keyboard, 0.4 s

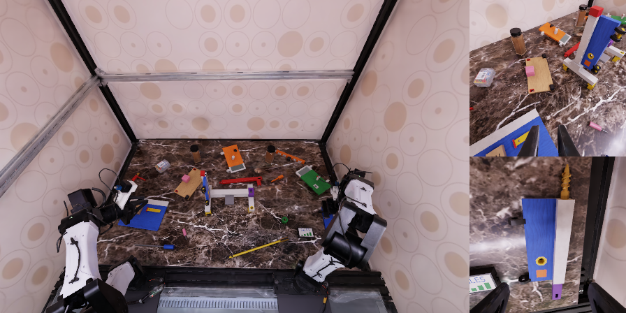R 412 803 344, 12 99 -3, 99 -12 -11, 80. L -358 686 360, 56 49 67, 77 0 -64, 21. Camera 885, -1 77 64, 100 1 0

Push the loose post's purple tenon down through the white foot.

R> s1
